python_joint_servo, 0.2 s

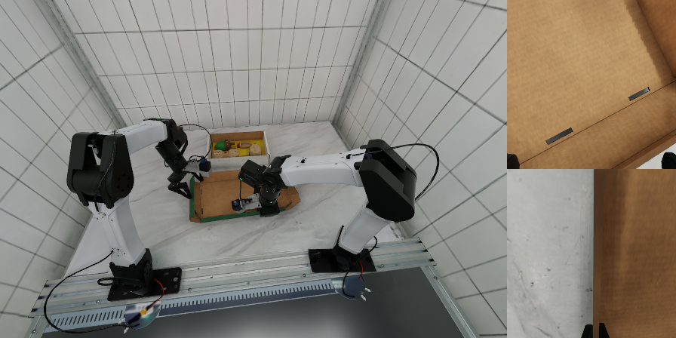R joints 58 91 57 -47 2 -43, 185 -74 44, 11 9 -99, 99 8 12, 2. L joints -13 111 86 -79 25 98, 284 167 89, -31 -36 -88, -92 33 19, 92. Camera -164 -1 675, 66 -7 -75, -11 -99 0
right.servo_j([1.015, 1.591, 0.987, -0.826, 0.037, -0.745])
right.gripper.move(0.002)
left.servo_j([-0.222, 1.944, 1.501, -1.376, 0.441, 1.702])
left.gripper.move(0.092)

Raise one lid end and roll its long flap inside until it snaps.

right.servo_j([1.030, 1.591, 0.968, -0.920, 0.026, -0.787])
right.gripper.move(0.000)
left.servo_j([-0.202, 1.945, 1.503, -1.310, 0.415, 1.791])
